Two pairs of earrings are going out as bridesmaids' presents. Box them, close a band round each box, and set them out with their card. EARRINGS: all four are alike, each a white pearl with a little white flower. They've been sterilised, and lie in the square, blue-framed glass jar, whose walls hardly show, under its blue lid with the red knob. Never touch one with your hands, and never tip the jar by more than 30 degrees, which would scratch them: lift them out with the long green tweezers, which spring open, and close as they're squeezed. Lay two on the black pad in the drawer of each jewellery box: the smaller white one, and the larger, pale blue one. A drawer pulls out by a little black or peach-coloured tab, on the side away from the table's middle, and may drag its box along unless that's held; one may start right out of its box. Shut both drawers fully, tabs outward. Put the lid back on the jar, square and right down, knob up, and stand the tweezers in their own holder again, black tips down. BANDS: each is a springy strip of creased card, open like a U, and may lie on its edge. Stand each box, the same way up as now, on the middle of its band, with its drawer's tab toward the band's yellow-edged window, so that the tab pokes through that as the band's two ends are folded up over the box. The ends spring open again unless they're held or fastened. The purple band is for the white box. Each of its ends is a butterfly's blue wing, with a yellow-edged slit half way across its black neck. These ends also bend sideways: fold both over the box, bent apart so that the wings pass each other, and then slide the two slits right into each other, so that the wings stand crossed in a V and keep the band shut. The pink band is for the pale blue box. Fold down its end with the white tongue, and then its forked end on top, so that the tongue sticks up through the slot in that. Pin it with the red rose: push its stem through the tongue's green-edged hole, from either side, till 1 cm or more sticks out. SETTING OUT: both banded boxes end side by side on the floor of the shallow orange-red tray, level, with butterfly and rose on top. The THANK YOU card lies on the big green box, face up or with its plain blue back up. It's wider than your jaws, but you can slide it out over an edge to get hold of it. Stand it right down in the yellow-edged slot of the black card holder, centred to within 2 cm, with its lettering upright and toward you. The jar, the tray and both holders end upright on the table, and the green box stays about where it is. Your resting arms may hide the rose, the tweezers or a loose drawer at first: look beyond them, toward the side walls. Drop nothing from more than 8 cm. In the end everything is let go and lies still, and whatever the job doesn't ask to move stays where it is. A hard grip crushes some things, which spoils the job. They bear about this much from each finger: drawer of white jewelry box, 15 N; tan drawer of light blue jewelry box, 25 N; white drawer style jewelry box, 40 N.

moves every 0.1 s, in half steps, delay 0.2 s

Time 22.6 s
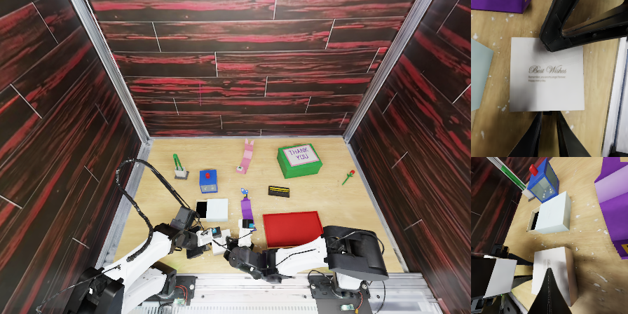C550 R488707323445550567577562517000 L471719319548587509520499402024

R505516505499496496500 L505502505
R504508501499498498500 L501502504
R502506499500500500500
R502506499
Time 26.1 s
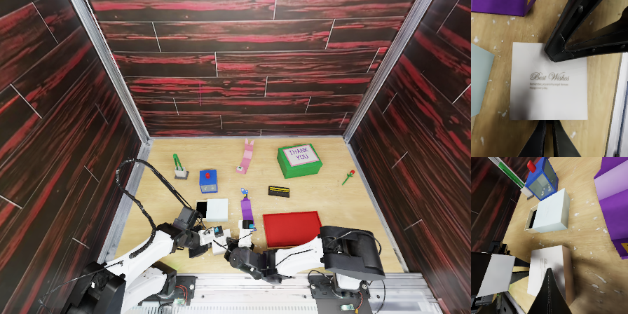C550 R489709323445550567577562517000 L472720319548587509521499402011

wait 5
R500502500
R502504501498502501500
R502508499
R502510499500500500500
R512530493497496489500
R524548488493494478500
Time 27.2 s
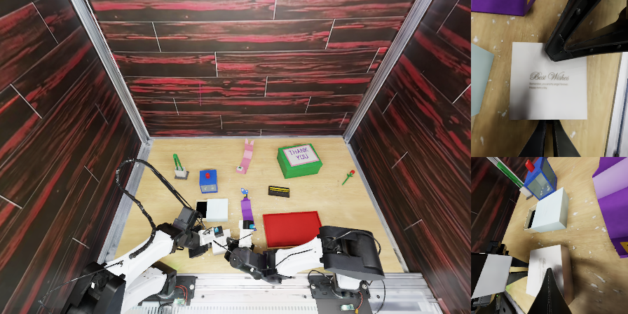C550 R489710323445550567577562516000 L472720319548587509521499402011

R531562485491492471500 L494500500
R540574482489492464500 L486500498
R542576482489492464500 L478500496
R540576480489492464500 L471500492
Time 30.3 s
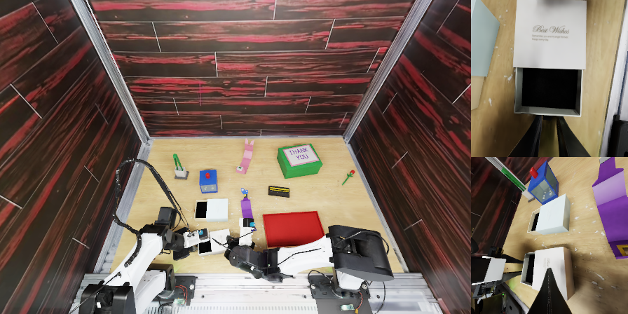C550 R489705323446550567577562516000 L459719317548587511520501402023

R498496499 L504504493
R498496499 L501502496
R496496499
R498496499
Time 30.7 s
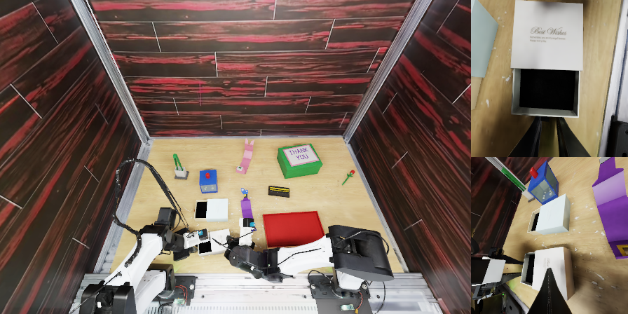C550 R489705323446550567577562516000 L459719317549587510520500402023

R498496499
R498496499
R496470501501498502500 L487472503502500501500
R495446505503496505500 L472442505506500502500
R492430514505494503514 L472398505
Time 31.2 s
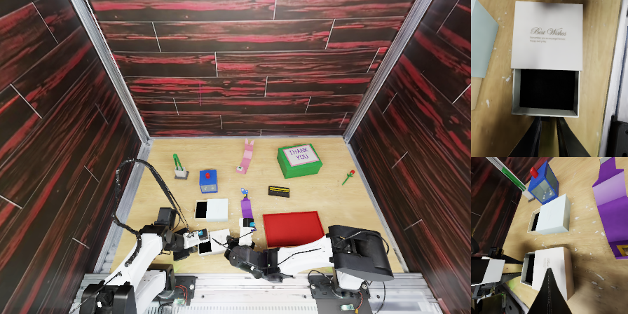C550 R489705323446551567578561516000 L458718317549587510521499402023

R486418523505492503506 L483368502506504502500
R479418540509488498500 L496356493
R479426548511484490500 L499356481492502500500
R477448558511480482507 L498360485488496499500
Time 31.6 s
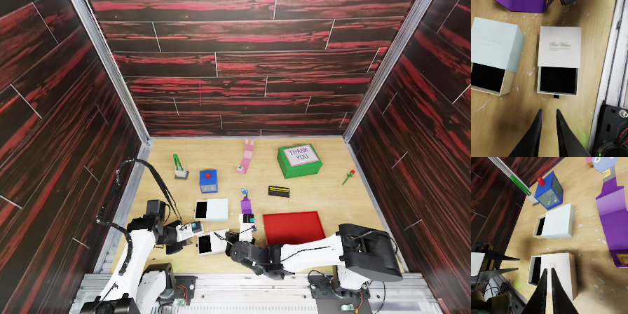C550 R488696326444548568577561520003 L455700321548586516521507403023

R474466559512476476507 L496362491487492501500
R470470560512474476507 L489386526485478502500
R468478560515472475500 L481408557485466502500
R468490560515470475506 L470448589484454504506
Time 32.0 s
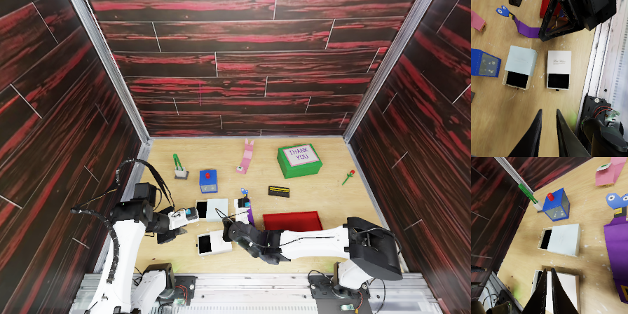C550 R486689337444548567580553528010 L454677323547586518524507403023

R467494562514470477500 L461474610488446507506
R465496561514470479506 L455490625493442511506
R463492563516470479500 L452490636500440515500
R463490563515470481506 L449486646505438514500
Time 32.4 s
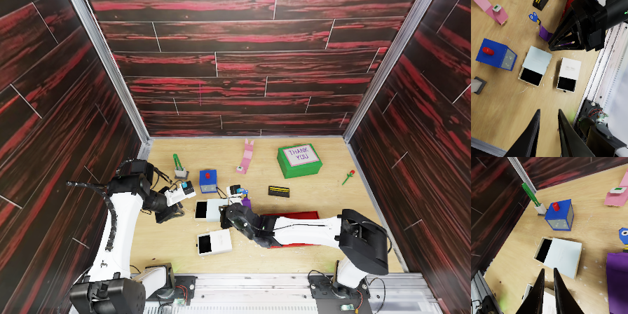C550 R482689350443551564582539541018 L450672340543589518546496412031

R462488565515470481500 L448486650507436512500
R464490565515470481506 L450486650510436511505
R465492563515470481500 L450484652512436509505
R465494563515470481506 L450482652515436506505
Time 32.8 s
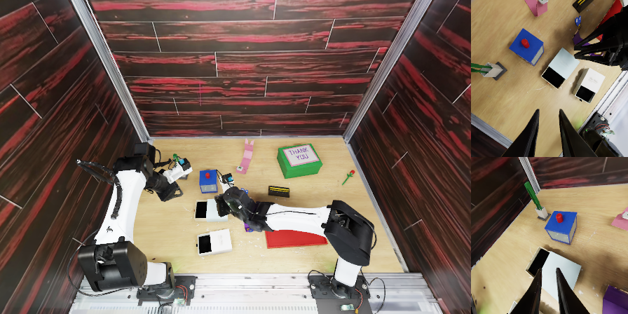C550 R478689360441552562580529552025 L445672358535590525567495426034

R467494564516470479500 L452482651515436504500
R467494564516470479506 L450480650517436505500
R469494564516470479500 L450478650518436503500
R470496558513472481505 L450478650518436503505
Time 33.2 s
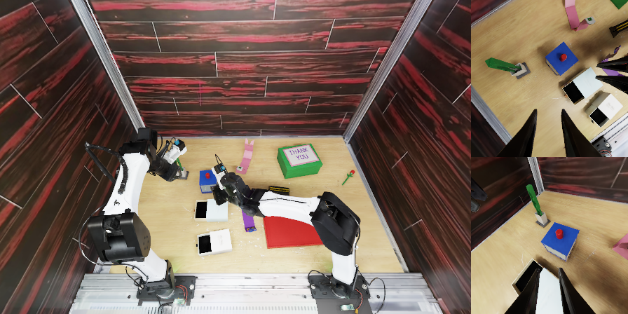C550 R474688374440553560576515563033 L439672381524590536587497450038

R474498553511474482500 L453478649518436503505
R475500547510474484505 L459508624515444504500
R476502543508476484500 L464538598512452503500
R485502527505482489500 L474532561509466504500
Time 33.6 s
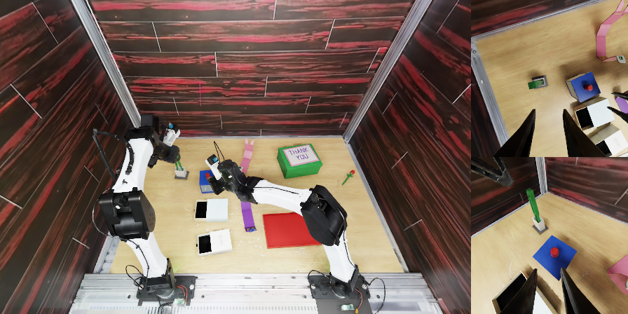C550 R470688383438554557570504572039 L433673400514589544597497475043

R489502512502488494500 L483516543509478504500
R494502498499490498500 L488498532511486507500
R492498500499492502500 L489492526511490507500
R491496502499494502500 L490494522509492506500
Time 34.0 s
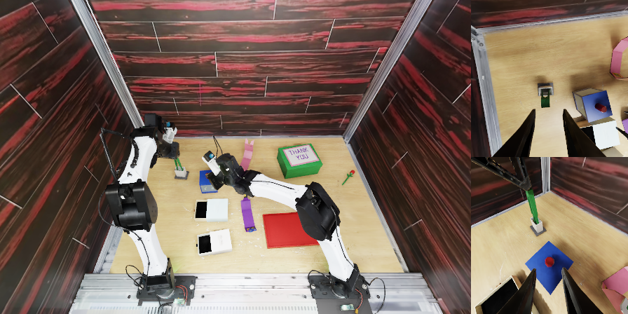C550 R470689386438556555567499575040 L431677404511589545598496483043

R491494502 L492494521509494506500
R493494502 L492494521508494508500
R493494502 L492494521508494508500
R493494502 L492494521508494508500
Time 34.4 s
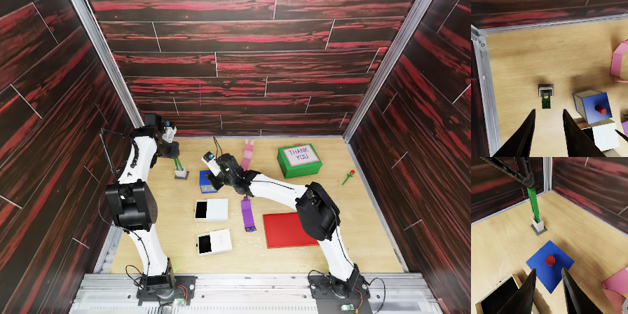C550 R470689385438556555566499576040 L431677404510588546599496484043

R491494502 L492494521508494508500
R493494504 L492494521509494506500
R493494504 L495496517507496506500
R493494504 L496496515507496506500
R495496505 L496498514505496505500
R495496505 L498498514505496505500
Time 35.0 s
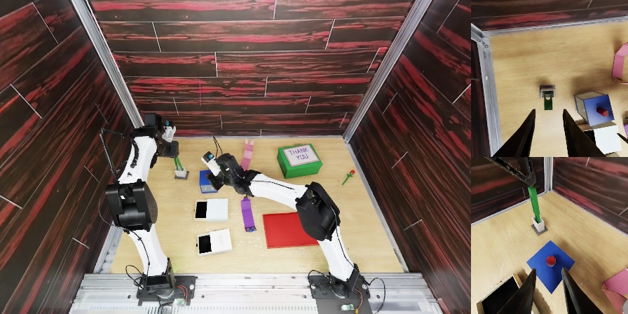C550 R469689385438556554565499576040 L430677405509588547599498485043

R495496505 L499498512505498503500
R495496505 L499498512505498503500
R495496505 L499498512505498503500
R495496505 L499496512505498503500
R497496503 L499496512505498503500
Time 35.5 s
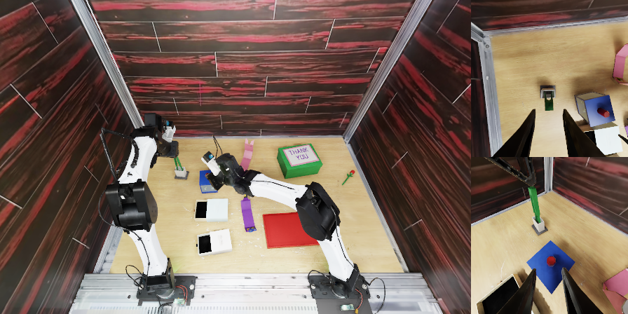C550 R469688385437556554565499576040 L430677405509588547599498486043

R498498501 L499496512505498503500
L499496512505498503500
L499496512505498503500
L499496510503498503500
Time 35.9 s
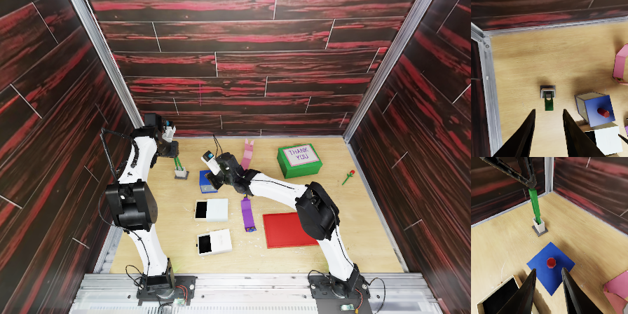C550 R469688386437556554565500576040 L430677405509588547599498486043

L500498508
L501500504
L499500504
L501500504
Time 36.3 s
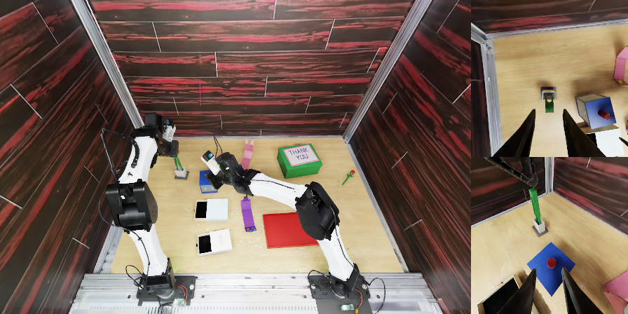C550 R469688386437556554564500576040 L430677406508587548599499486043

L501500504
L501500504
L499500504
L499500504
L499500504
L499500504
L501500504
R499516504499502504500 L501502504505498503500
R498530508498506506500 L501504502510498503500
R497540512498506506500 L502528501508498502500
R497546512497506503500 L500540500508498502500
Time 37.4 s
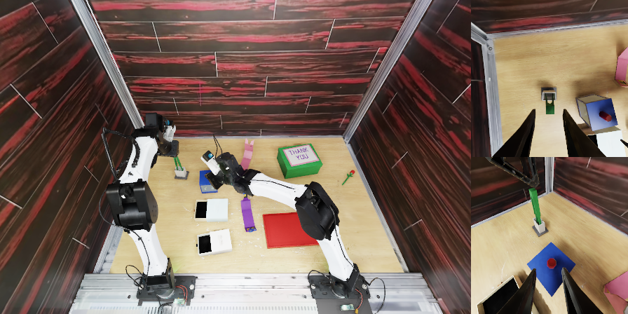C550 R468689386436555554565501576040 L430681406507588548599500487043

R497534520501506502500 L498550506508498502500
R497518528505510503500 L499562512508498502500
R494506530507508504500 L498544514508500500500
R490496530507508506500 L498530514508500500500
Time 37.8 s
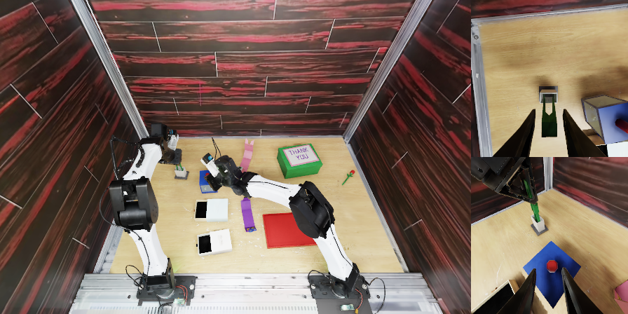C550 R467696387437556553566502575040 L430693405506589546599500487043

R488498522503504505500 L498522514508500500495
R489510512498500501500 L500524508506500500495
R494512507 L501520504
R501512504 L501512502
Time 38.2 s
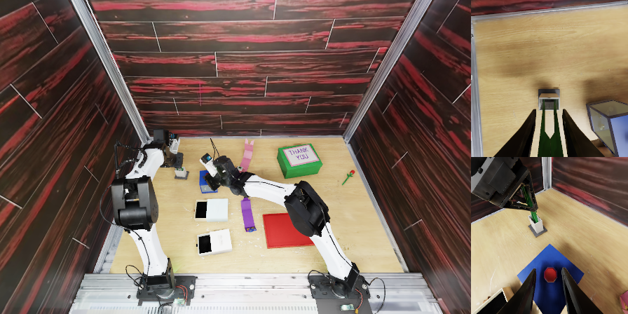C550 R465697390437555555566502575040 L430697406506587549599500487038

R504506501501500498500 L501504502
R503500503503498497500 L502504501
R503498503 L501506496
R503500503 L501506496
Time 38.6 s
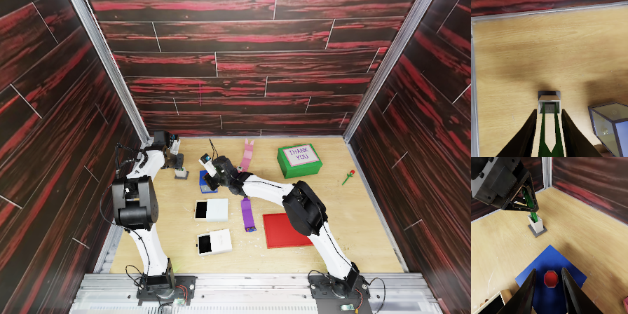C550 R464698390437556554566502575040 L430698407506586550599501488038

R503500503 L501506496
R503500503 L501506496
R503500503 L501506496
R503500503 L501506496
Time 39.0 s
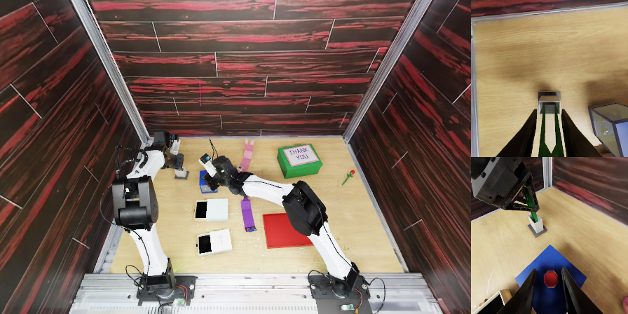C550 R464698390437556554566501575040 L430698407506586550599501488038

R503500503 L501506496
L501506496
L501506496
L501504496
hold
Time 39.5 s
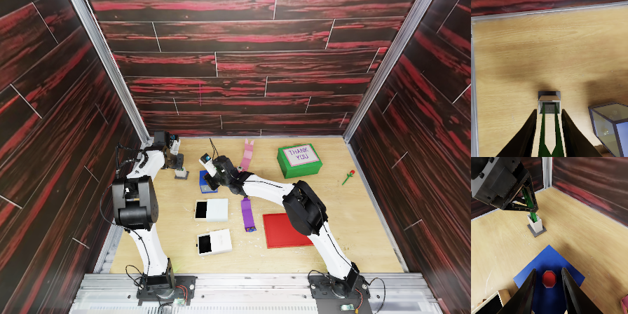C550 R465698391437556554566500576040 L430699407506587550599501488038

hold
hold
R501500498500500500470 L502498501498500499478
R501500498500500500470 L502498501498500499478
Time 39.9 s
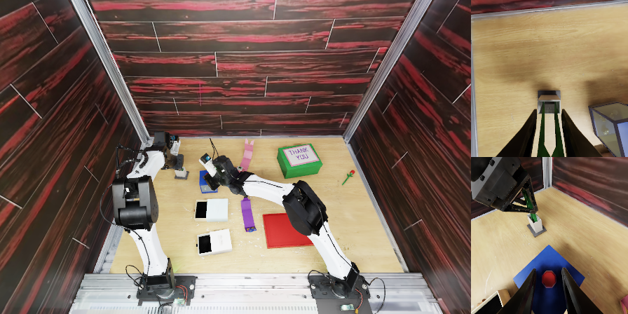C550 R465698391437556554565500576040 L430699407506587549599500488038

R501500498500500500484 L500498500498500499488
R501500498500500500493
R501500498500500500493
R501500498500500500493
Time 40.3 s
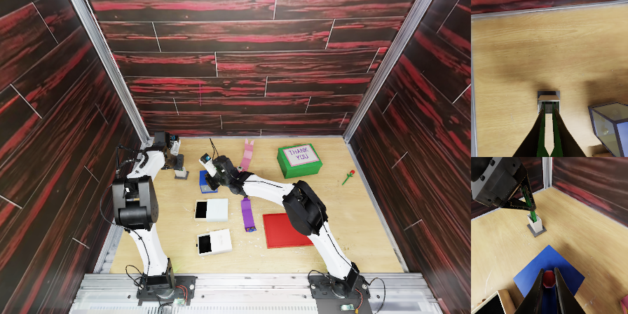C550 R465698391437556554565500576018 L430699407506587549599500488017

hold
hold
hold
hold
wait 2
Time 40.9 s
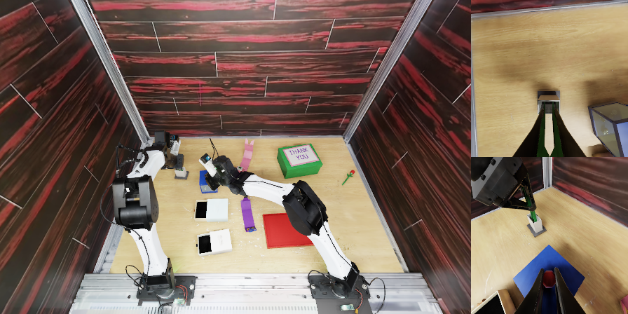C550 R465698391437556554565500576018 L430699407506587549599500488017

hold
hold
R500458500503500505490 L505458497504504499500
R500418500506500508490 L510418494507508498500
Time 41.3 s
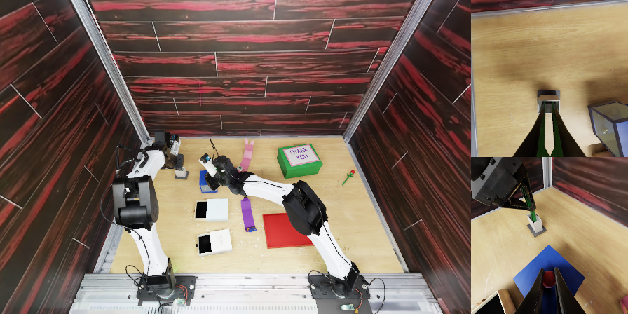C550 R465698391437556554565500576018 L430699406506587548599500488017

R500404500506500508490 L509400496507508498500
R500392500506500508490 L510392494509506498500
R499366502508500508490 L510396484506506500500
R499344502510500511490 L512402478504506499500
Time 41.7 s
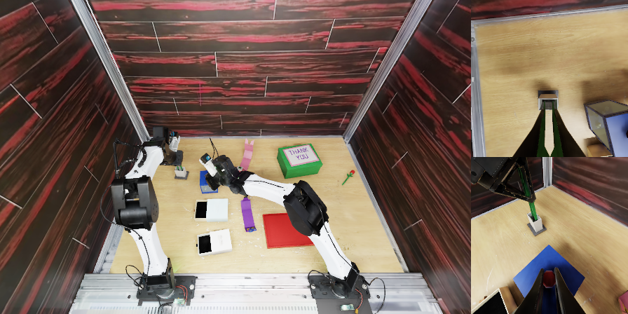C550 R465697390438558553565500576018 L431690408507587549599500486017

R520348495508496508490 L515404475504506499500
R541362486505490505490 L522406473504508499500
R581386482507478504490 L531414469502510499500
R612404484511468505490 L537420468504512499500
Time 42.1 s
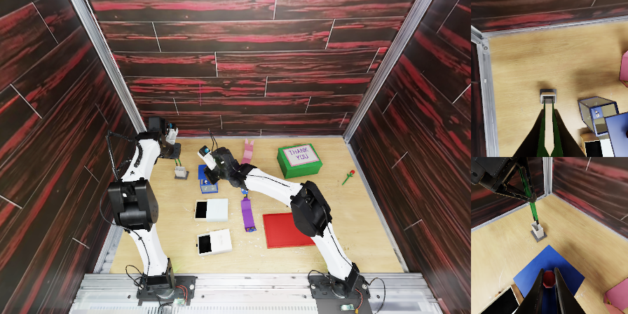C550 R468680389436556552563500577018 L432678407507587549599500485017

R637440474506460502490 L551430464504514499500
R639454466504454499490 L561436458504516499500
R630456455504448501490 L577452450502522499500
R621456447504444501490 L587466444502524499500
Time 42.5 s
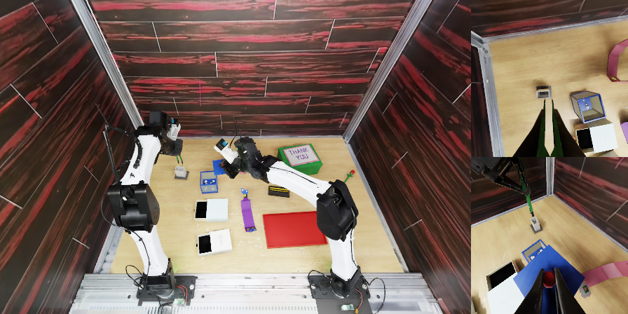C550 R492675389431558543553500585018 L439672403511588546598500479017

R617446446507442504490 L596472449507528498500
R617438446509440504490 L601480454511528497500
R598478449503446503490 L595486461511524497500
R575520451496452501490 L587490467513518497500
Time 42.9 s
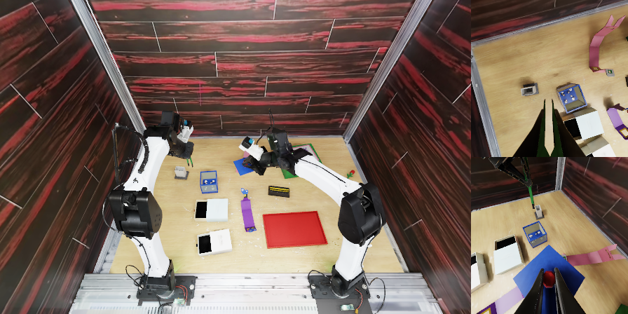C550 R512671387424558531536499593018 L452671396516588544594499467017

R534542457497462503490 L571496475513514497500
R507558465497472505490 L559502480513512499500
R493550473495482505490 L531494492513506499500
R489528485497488505490 L512484501513500497500
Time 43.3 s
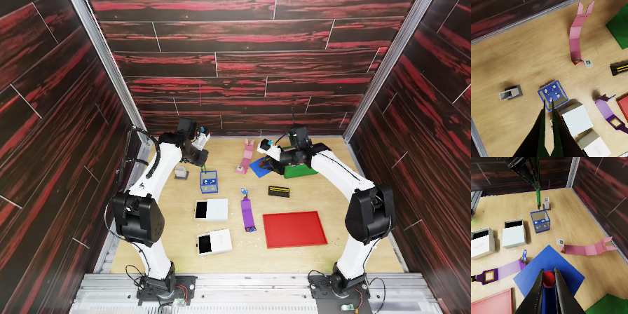C550 R523678382421559517521499598018 L467675390522589541589499455017

R487500495500492506490 L502486507511498497500
R487490495502492509490 L502498507507498498500
R489492493498494508490 L501498504506498500500
R490492491498494506490 L501496504
